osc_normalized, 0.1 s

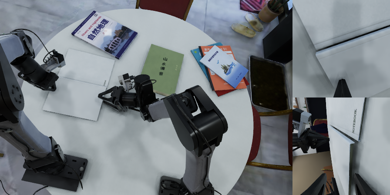R 269 145 30, -3 94 -34, 1 -34 -94, 48. L 262 349 26, 2 -23 -97, -25 -94 22, 0. Camera -6 21 717, 42 -5 -90, 19 -97 15

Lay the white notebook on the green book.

[-0.004, 0.029, 0.028, 0.007, -0.001, 0.000, -0.05, 0.000, -0.002, 0.000, 0.000, 0.000, 0.000, 1.00]
